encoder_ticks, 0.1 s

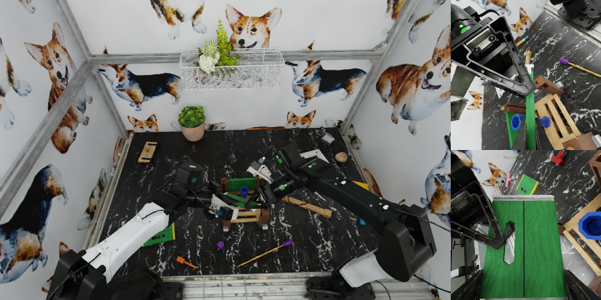R joints 29 85 68 -47 -52 3, 220 -28 206, -17 81 -56, 56 -39 -73, 86. L joints -31 70 49 -18 46 78, 215 28 220, 8 -89 -45, -69 27 -67, 8. Camera -130 61 891, 64 -1 -76, -3 -100 -1
2381,3020,2821,1512,1455,2078,86,1693,2841,2603,1846,2566,2936,8

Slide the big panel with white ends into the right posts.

2370,3021,2832,1490,1450,2061,94,1693,2841,2607,1840,2565,2937,0
